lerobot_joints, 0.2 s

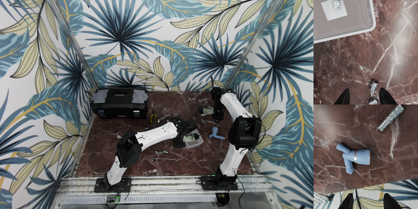R joints -1 112 100 -82 15 -71, 355 -357 139, -10 -24 -96, 94 -35 -1, 38. L joints -62 118 104 -67 -1 24, 204 -77 117, 6 -13 -99, -100 -6 -5, 39. Camera -91 64 896, 61 -2 -79, -2 -100 1
{"right_j1.pos": -1.4, "right_j2.pos": 112.2, "right_j3.pos": 100.3, "right_j4.pos": -81.8, "right_j5.pos": 14.5, "right_j6.pos": -70.5, "right_grip.pos": 41, "left_j1.pos": -62.1, "left_j2.pos": 118.4, "left_j3.pos": 103.9, "left_j4.pos": -66.9, "left_j5.pos": -0.5, "left_j6.pos": 23.8, "left_grip.pos": 43}

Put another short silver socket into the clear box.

{"right_j1.pos": -1.4, "right_j2.pos": 112.1, "right_j3.pos": 100.3, "right_j4.pos": -81.8, "right_j5.pos": 14.5, "right_j6.pos": -70.5, "right_grip.pos": 42, "left_j1.pos": -61.3, "left_j2.pos": 115.4, "left_j3.pos": 95.7, "left_j4.pos": -63.9, "left_j5.pos": -0.9, "left_j6.pos": 30.5, "left_grip.pos": 43}
